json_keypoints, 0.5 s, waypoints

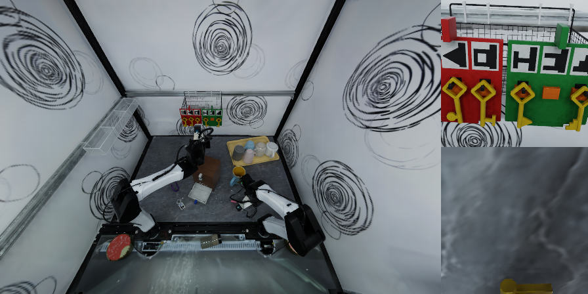R 159 -271 34, 11 -18 -98, 87 50 0, 6. L 418 39 371, 100 0 2, 0 -100 2, 4. Camera -121 -57 892, 64 -1 -77, -1 -100 1
{"right": {"points": [145.9, -248.9, 151.5, 147.1, -277.2, 34.1, 170.0, -264.0, 34.2]}, "left": {"points": [298.5, 38.9, 368.8, 418.5, 27.0, 371.7, 418.4, 51.3, 371.2]}}

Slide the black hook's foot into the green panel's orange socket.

{"right": {"points": [147.5, -247.8, 131.6, 151.6, -274.3, 14.2, 168.9, -264.4, 14.3]}, "left": {"points": [377.2, -4.3, 360.6, 497.4, -12.5, 360.2, 497.1, 7.5, 360.5]}}
